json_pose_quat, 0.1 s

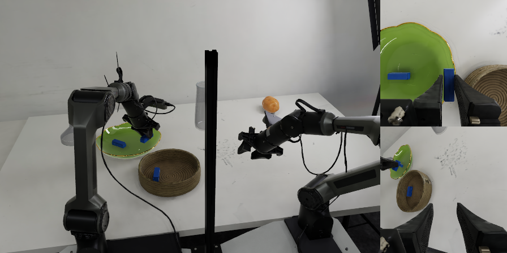R 197 -166 138, 56 37 -74, -5 -88 -48, 42. L 434 134 94, 32 -25 -91, -61 -79 0, 18. Camera -665 126 747, 86 -12 -50, -15 -99 -2
{"right": {"position": [0.197, -0.166, 0.138], "rotation": [0.227, -0.929, 0.095, -0.277], "gripper": 0.042}, "left": {"position": [0.434, 0.134, 0.094], "rotation": [0.067, 0.926, -0.316, 0.197], "gripper": 0.018}}

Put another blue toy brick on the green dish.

{"right": {"rotation": [0.228, -0.929, 0.096, -0.276]}, "left": {"position": [0.466, 0.146, 0.097], "rotation": [0.067, 0.927, -0.313, 0.193], "gripper": 0.003}}
